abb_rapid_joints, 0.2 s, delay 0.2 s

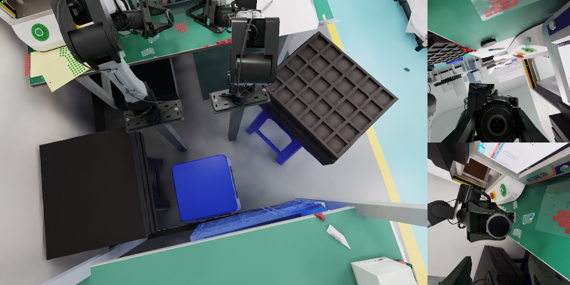R joints -14 66 22 0 -74 21, 248 -56 145, 42 89 -19, 32 -34 -89, 63. L joints 6 94 50 -43 71 -74, 279 30 124, 12 -94 -32, 95 1 32, 45. Camera -314 -27 799, 21 -1 -98, -21 -98 -4
T_ROB_R: MoveAbsJ [-14.4,66.3,21.8,0.2,-74.1,21.3], vmax, fine, tool0;
T_ROB_R: g_MoveTo 62.6;
T_ROB_L: MoveAbsJ [5.6,93.9,50.2,-42.8,71.0,-73.8], vmax, fine, tool0;
T_ROB_L: g_MoveTo 45.3;

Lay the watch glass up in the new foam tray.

T_ROB_R: MoveAbsJ [-8.6,67.7,18.4,6.9,-72.2,26.6], vmax, fine, tool0;
T_ROB_R: g_MoveTo 63.6;
T_ROB_L: MoveAbsJ [5.7,93.9,50.3,-42.9,71.1,-73.8], vmax, fine, tool0;
T_ROB_L: g_MoveTo 34.5;
